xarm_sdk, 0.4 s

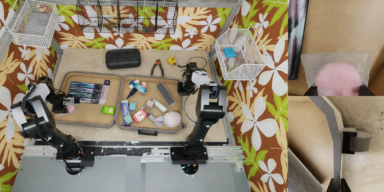R 354 -294 52, 7 15 -99, -8 -98 -15, 9. L 246 397 56, 2 -14 -99, -98 -19 1, 50. Camera -150 -43 958, 47 -2 -88, 0 -100 2
right.set_servo_cartesian([354.1, -294.3, 52.2, -171.2, -3.2, -5.3])
right.set_gripper_position(85)
left.set_servo_cartesian([246.1, 397.0, 56.0, 179.6, -7.9, -79.2])
left.set_gripper_position(466)

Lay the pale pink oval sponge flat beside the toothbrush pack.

right.set_gripper_position(43)
left.set_servo_cartesian([243.2, 389.3, 37.4, 179.8, -10.0, -80.0])
left.set_gripper_position(421)
